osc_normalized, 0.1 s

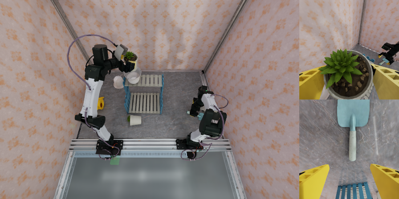R 266 -357 79, 6 6 -100, -93 36 -3, 93. L 409 117 475, 64 -71 -31, -74 -67 0, 86. Camera -160 -4 985, 50 0 -87, 0 -100 -1

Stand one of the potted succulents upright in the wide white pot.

[-0.001, 0.003, 0.000, 0.000, 0.000, 0.000, -1.00, 0.000, 0.000, -0.003, 0.000, 0.000, 0.000, -0.60]
